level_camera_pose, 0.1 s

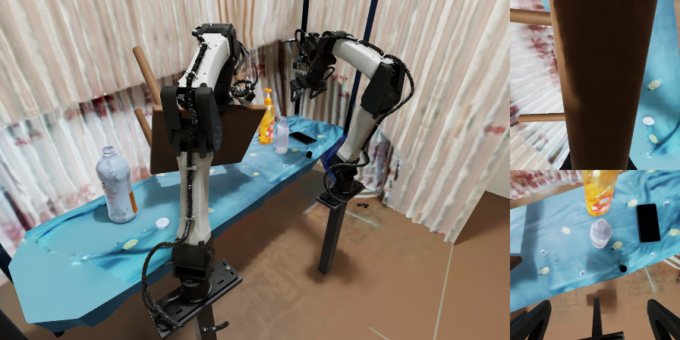R 191 265 1003, -26 87 43, 86 0 51, 93. L -124 254 747, -25 89 38, 39 45 -80, 25. Camera 1017, 0 52 86, 100 0 0
R548566501474587543586500551093 L469563437475589538539545420025

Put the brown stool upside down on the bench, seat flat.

R548566501474587543586500551094 L465555447469584545547555431000
